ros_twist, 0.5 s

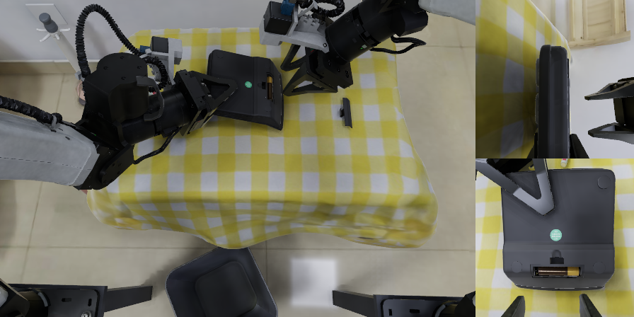R 359 -73 84, -8 63 -77, 100 2 -8, 45. L 347 26 65, 54 -78 -33, 2 -38 92, 20. Camera 64 -8 544, 33 3 -94, 3 -100 -2

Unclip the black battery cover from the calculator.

right_twist: {linear: {x: 0.001, y: -0.001, z: -0.004}, angular: {x: 0.00, y: 0.00, z: 0.00}}
right_gripper: {position: 0.045}
left_twist: {linear: {x: 0.000, y: 0.000, z: 0.000}, angular: {x: 0.00, y: 0.00, z: 0.00}}
left_gripper: {position: 0.000}
